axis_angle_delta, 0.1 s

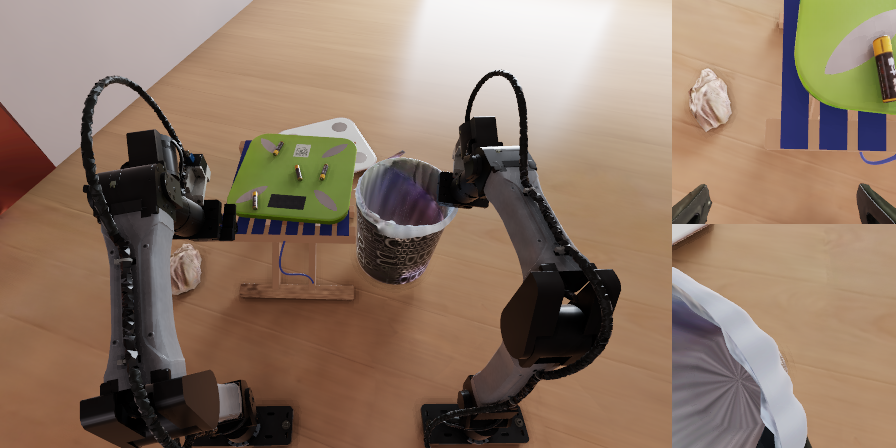R 409 -221 236, 50 1 -87, -11 -99 -8, 8. L 276 271 315, 47 -2 -88, -1 -100 1, 93. Camera -128 26 830, 62 1 -78, -1 -100 -2

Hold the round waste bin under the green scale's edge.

right position: 0.6 3.3 -0.6; rotation: -0.44 -0.20 -0.88 5.0; gripper: 0.0
